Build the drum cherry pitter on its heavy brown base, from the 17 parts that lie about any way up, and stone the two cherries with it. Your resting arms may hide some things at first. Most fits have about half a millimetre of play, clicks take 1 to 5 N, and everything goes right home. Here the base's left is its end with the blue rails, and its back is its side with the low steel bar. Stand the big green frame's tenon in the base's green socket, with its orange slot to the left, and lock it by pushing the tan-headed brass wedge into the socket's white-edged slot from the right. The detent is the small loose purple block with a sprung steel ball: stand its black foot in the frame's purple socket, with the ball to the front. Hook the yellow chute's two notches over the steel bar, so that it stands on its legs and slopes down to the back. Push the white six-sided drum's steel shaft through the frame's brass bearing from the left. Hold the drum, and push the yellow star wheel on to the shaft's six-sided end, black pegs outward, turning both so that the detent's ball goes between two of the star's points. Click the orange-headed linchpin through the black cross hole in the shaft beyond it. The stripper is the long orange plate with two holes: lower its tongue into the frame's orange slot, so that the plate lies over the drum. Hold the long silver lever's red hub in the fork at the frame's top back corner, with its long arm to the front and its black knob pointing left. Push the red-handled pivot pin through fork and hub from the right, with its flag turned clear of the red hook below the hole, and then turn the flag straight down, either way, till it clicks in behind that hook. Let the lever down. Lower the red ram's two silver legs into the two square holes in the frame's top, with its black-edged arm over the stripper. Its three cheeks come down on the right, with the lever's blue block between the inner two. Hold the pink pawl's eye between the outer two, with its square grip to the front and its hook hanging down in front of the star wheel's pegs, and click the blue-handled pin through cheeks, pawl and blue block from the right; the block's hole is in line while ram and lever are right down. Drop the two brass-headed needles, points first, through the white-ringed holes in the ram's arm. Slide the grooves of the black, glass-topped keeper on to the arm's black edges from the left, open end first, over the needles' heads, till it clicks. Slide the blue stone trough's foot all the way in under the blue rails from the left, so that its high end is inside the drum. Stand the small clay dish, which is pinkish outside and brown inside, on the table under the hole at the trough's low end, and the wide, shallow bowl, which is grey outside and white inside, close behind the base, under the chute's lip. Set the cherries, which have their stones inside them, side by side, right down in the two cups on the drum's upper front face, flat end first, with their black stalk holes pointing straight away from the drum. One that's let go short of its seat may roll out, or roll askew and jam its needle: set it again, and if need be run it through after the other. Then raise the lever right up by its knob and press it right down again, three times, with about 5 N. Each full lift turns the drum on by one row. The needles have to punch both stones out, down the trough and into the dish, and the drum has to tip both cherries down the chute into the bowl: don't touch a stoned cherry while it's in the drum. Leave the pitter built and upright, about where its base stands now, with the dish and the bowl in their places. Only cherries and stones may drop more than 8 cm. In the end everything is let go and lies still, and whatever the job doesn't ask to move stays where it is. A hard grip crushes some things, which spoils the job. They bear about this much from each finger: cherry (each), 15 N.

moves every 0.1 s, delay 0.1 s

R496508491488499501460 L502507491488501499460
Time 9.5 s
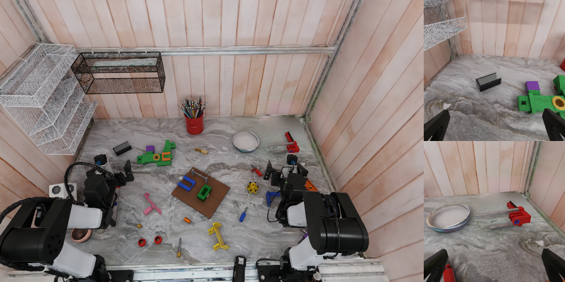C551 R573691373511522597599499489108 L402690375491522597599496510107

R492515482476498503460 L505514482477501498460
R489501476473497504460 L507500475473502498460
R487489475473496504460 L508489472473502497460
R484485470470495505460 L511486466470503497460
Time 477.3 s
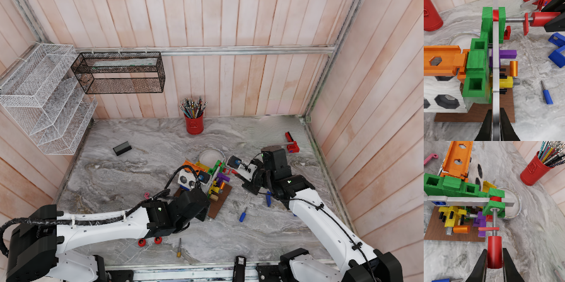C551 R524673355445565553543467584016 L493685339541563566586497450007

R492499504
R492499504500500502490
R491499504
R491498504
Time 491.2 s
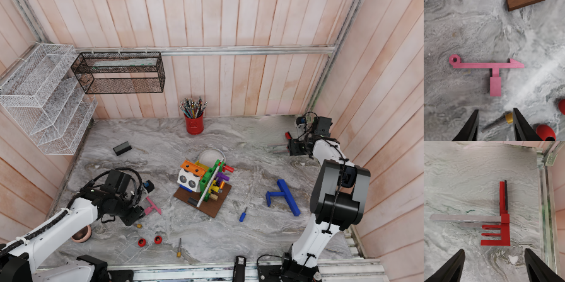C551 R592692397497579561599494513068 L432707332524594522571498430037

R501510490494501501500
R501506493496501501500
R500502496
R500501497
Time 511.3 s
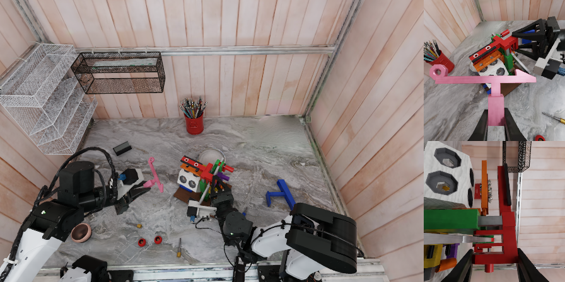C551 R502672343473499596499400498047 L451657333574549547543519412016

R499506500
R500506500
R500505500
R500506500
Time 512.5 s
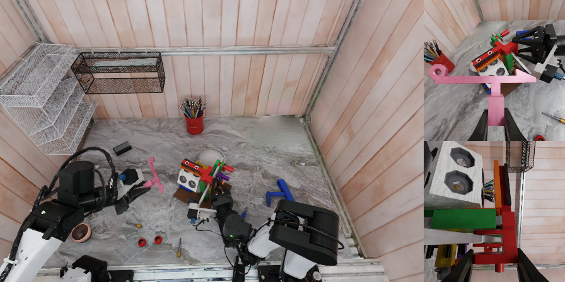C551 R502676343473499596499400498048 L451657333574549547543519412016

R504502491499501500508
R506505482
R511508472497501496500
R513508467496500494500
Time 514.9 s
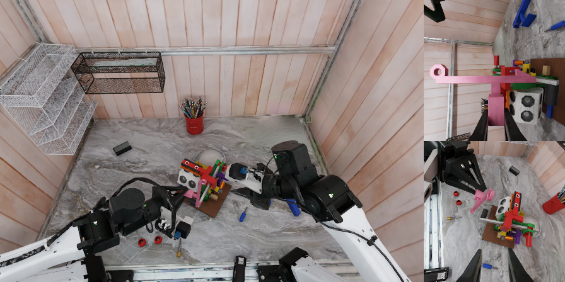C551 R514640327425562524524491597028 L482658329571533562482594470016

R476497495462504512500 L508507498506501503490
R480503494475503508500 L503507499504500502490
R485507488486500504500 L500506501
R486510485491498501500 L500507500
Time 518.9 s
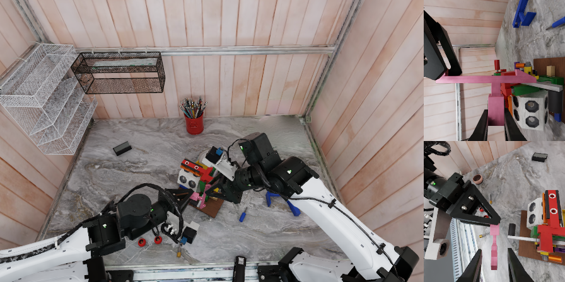C551 R499648327421561507529526592028 L485660328571532563479595476016

R493503503502500500500
R492505501
R494505501
R496504503
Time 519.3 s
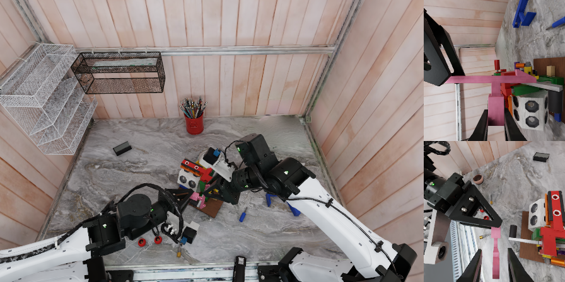C551 R498649326421561506527526593028 L485660328571532563479595476016

R498502504
R498501504
R498501504
R498501504
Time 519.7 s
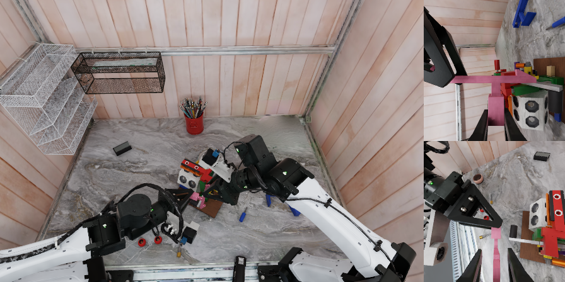C551 R498649327421561507528526593028 L485660328571532563479595476016

R498501504
R498501503
R498501503
R499500503
R499500503
R499500502
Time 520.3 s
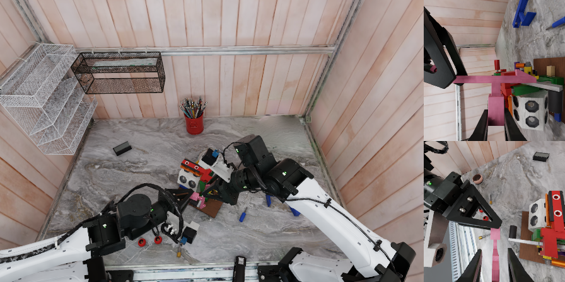C551 R497650327421561507528525593028 L485660328571532563479595476016

R499500502
R499500502
R499500502
R499500502
hold
R500500501500500500472
R500499501500500500472
R500499501500500500490
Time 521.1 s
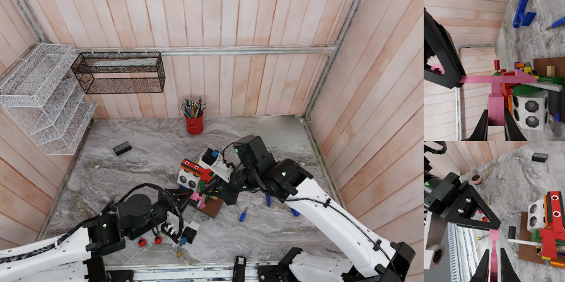C551 R497650327421561508528524593007 L485660328571532563479595476016

R500499501500500500494
R500499501500500500494
R500500501500500500494
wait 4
L499502500499500501516
L498504500499499502516
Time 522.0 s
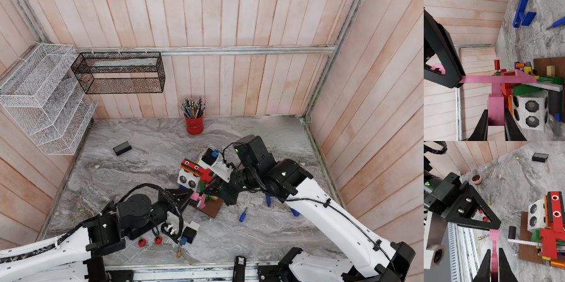C551 R497650327421561508528525593007 L485660328571532563479595476018

L491504491496501501517
L485504481493502500505
R501498500503498500494 L484499475481506489505
R500498500505497500494 L486494471470510479500
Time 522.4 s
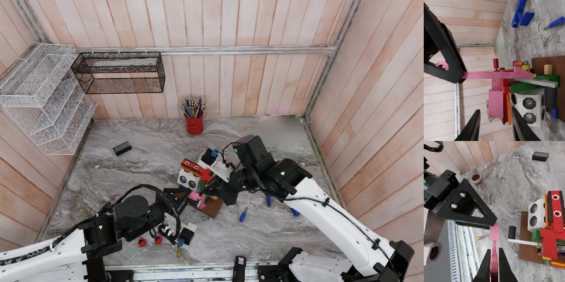C551 R497650327422562508528525593007 L481658325573531561482595473036

R500498499516488499494 L494496479458513472500
R500498499527480497494 L498498486451514469500
R500498500534474496494 L502502490449515471500
R500498499538472496494 L502500488450516471500
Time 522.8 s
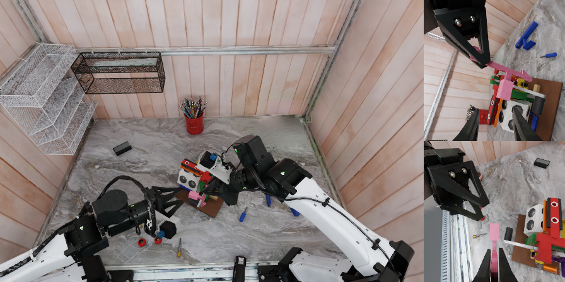C551 R497650327422562508516508598007 L477656325584527546507580440037

R500498499537472496494 L503498490455516474500
R500498499536473496494 L502497491459515477500
R501498499529479497494 L501498494468512483500
R501498499522484497494 L499501497475509488500
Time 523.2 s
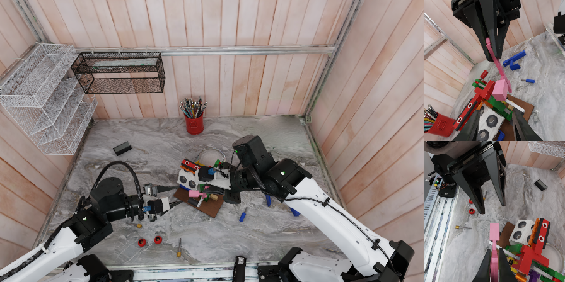C551 R496649327422562508491476597007 L476659327593523529516546413037

R501498499514490498494 L499499494484507492500
R501498498509493499494 L501498493491505495500
R500498498505496500494 L501498492495504497500
R500498498503497500494 L501499494497503499500
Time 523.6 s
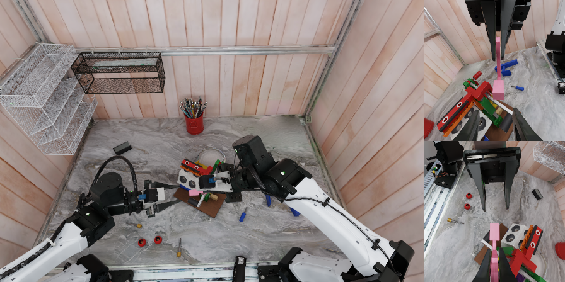C551 R496649327422562509483466592007 L476659327595520524516534408037

R501498498 L501500495498503499500
R501498498 L500500495498503500500
R500498498 L500500496498502500500
R500498498 L500501496
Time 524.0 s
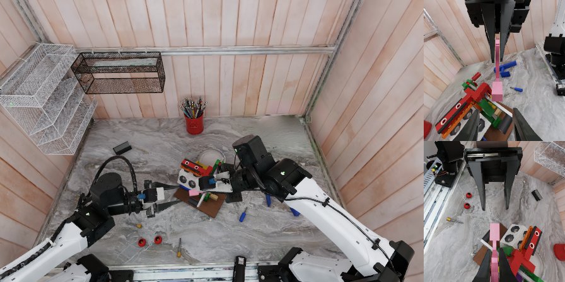C551 R496649327422562509483465592007 L476658327595520523516534407037

R500498498 L500501497
R501498498 L500501497
R500498498 L500501497
R500498498 L500501497
R500498498 L500501497
R500498498 L500501497
R501498498 L500501497
R501498498 L500501498
R500498498
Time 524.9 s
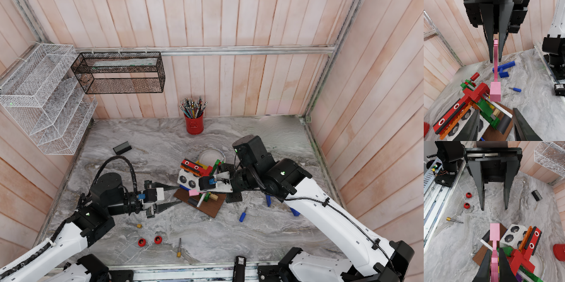C551 R496649327422562509482464592007 L476659326595520522515533407037

R500498498
R500498498
R501498498
R501498498
R500498498
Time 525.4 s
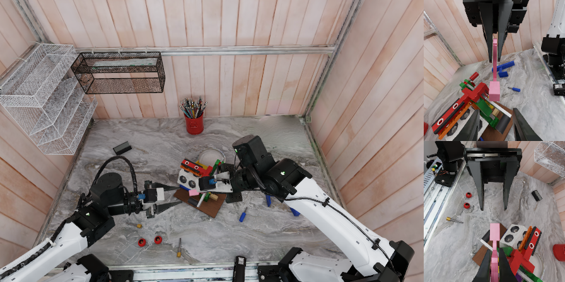C551 R496649327422562509482464592007 L476659326595520522514532406037

R500498498
R501498498
R501498498
R501498498 L508497505502500498500
R500498498 L514495509503499497500
R500498498 L515495510503498497500
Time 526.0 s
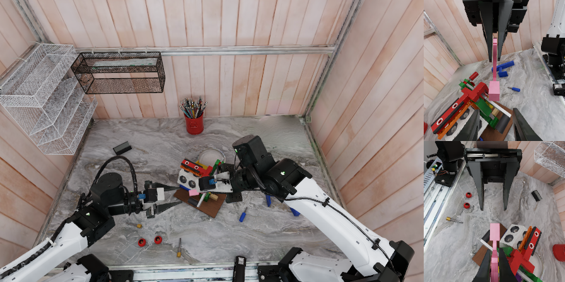C551 R496649327422562509482464592007 L477659327596520521514532406037

R501498498 L515494510504498497500
R500498498 L513492510504497497500
R500498498 L513492510504498497500
R500498498 L512493509503498497500
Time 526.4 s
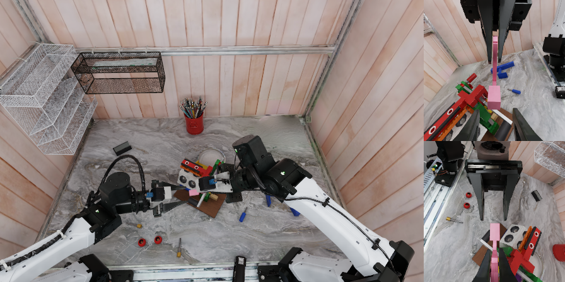C551 R496649327422562509482464592007 L481662328596521521514531406037

R501498498 L511492508503498498500
R501498498 L510493506503499498500
R500498498 L510494505
R500499498 L509496504502499499500
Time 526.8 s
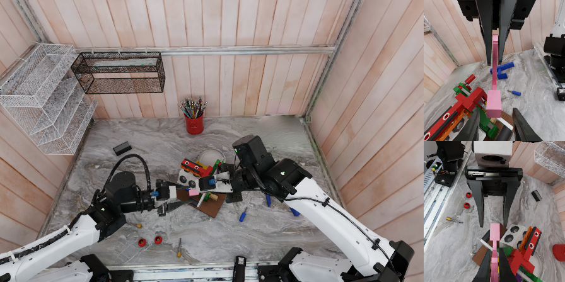C551 R496649327422562509482464592007 L484662329596521520513530406037

R500499498 L507495504
R501498498 L505493505502499499500
R500498498 L504492505503498498500
R500498498 L504493505503498499500
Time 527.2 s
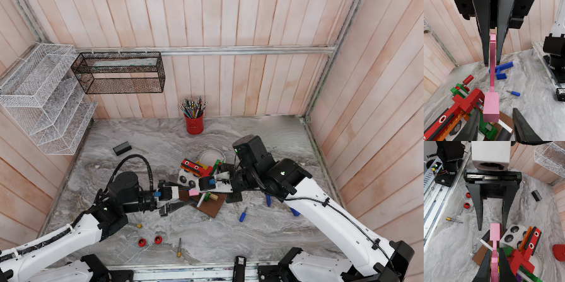C551 R496649327422562509482464592007 L485662329596521519513530405037

R501499498 L503494505502498499500
R501498498 L503494504
R500498498 L503494504
R500498498 L503494505
R501498498 L503494504
R501498498 L503494504
R500498498 L503494504
R500498498 L503494504
R501498498 L503494504
R500498498 L503495504
R500498498 L503495504
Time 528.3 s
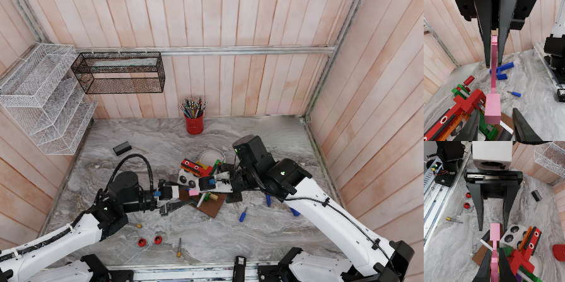C551 R496649327422562509482464592007 L485662329596521520513530406037

R501499498 L502495504
R501499498 L502496503
R500498498 L502496503
R500498498 L502496503
R501498498 L502496503
R501499498 L502496503
R500499498 L502497503
R500498498 L502497503
R501498498 L502497502
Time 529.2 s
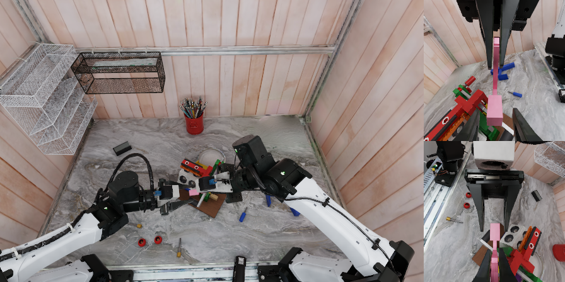C551 R496649327422562509482464592007 L485662329596521521514531406037

R501498498 L502496502
R500498498 L502496502
R500499498 L502496502
R501498498 L501497502
R501498498 L501497502
R501498498 L501497501
R500498498 L501497501
R500499498 L501497501
R500499498 L501497501
R500498498 L501497501
R500498498 L501497501
R500499498 L501498501
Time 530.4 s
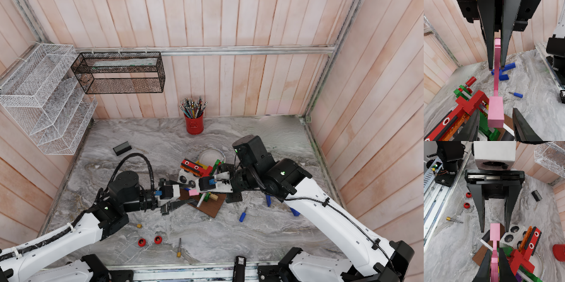C551 R496649327422562509482464592007 L485661330596520521514531406037

R500498498
R501498498
R500498498
R500498498
R500498498
R500498498
R500498498
R500498498
R500498499
R500498499
R500498499
R500498499
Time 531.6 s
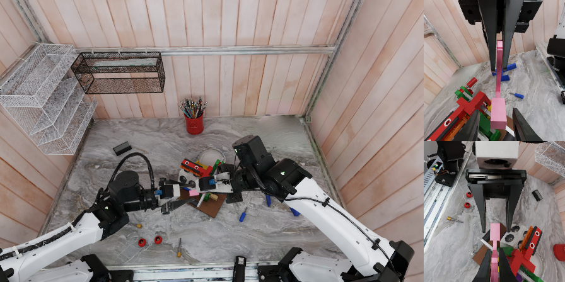C551 R496649327422562509482464592007 L485661330596520521514532406037

R500498499
R500498499
R500498499
hold
L500500500500500500469
L500500500500500500469
L500500500500500500484
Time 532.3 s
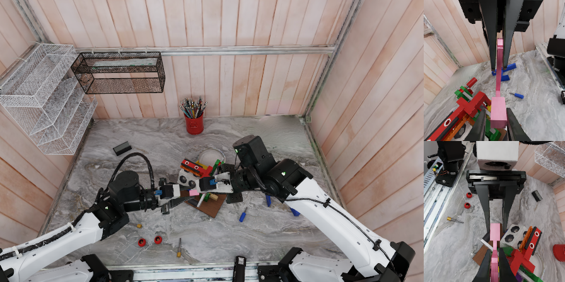C551 R496648327422562509482464592007 L486661329596520521514532406016

L499500501501500500490
L499500501501500500490
L499500501501500500490
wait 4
R501500498499499499516
R502500496499498498516
R512495493498498498513
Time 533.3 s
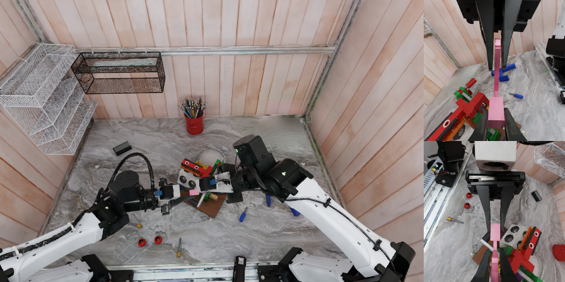C551 R496648326422562508481464591021 L486661329596520521514532406016

R521492492497500497500
R532491490491507494500
R541490489486514492500
R542500478475527487500
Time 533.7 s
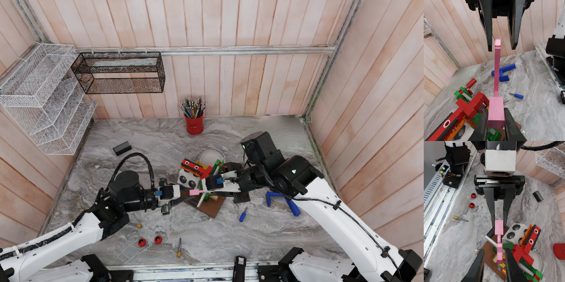C551 R503642324423563508483467593022 L486661329596520521514532406016

R541511469464539483500
R537522465459547480514
R535527468459553478514
R533532477462557477508
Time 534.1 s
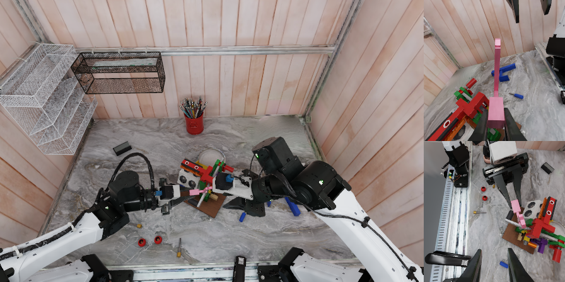C551 R512642311434575507510500600035 L486661329596520521514532406016

R531533483466560477500
R527536492472561477500
R524538497478561477500
R519544506483561477500
